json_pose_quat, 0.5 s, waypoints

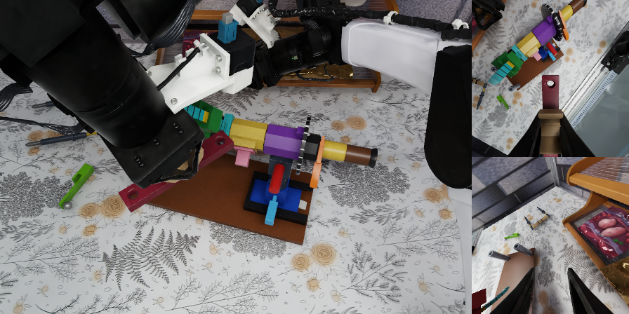R 499 -5 130, 19 85 -49, 86 -38 -33, 49. L 192 53 282, 18 -28 -94, -81 -59 3, 26. Camera -30 4 590, 59 -2 -81, -2 -100 1
{"right": {"position": [0.499, -0.005, 0.130], "rotation": [0.386, -0.764, -0.401, -0.325], "gripper": 0.049}, "left": {"position": [0.192, 0.053, 0.282], "rotation": [0.087, 0.880, -0.445, 0.145], "gripper": 0.026}}

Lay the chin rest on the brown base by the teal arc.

{"right": {"rotation": [0.387, -0.764, -0.402, -0.326]}, "left": {"position": [0.215, 0.104, 0.336], "rotation": [0.080, 0.904, -0.366, 0.206], "gripper": 0.000}}
